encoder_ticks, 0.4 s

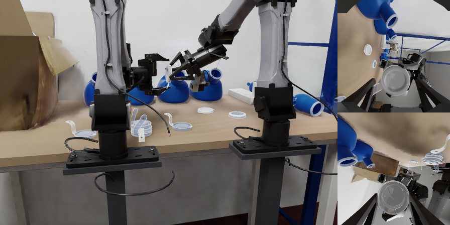R joints 9 96 63 -29 -60 102, 331 4 166, 9 90 -42, -95 -4 -30, 62. L joints -7 95 23 71 54 -93, 326 25 163, 47 -88 -4, 9 0 100, 89. Camera -577 173 276, 95 -17 -26, -17 -98 0
2147,3136,2759,1723,1361,3204,62,1967,3133,2306,2853,2666,993,89

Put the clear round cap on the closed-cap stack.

2115,3115,2714,1703,1348,3148,50,2049,3124,2282,2861,2747,1000,90
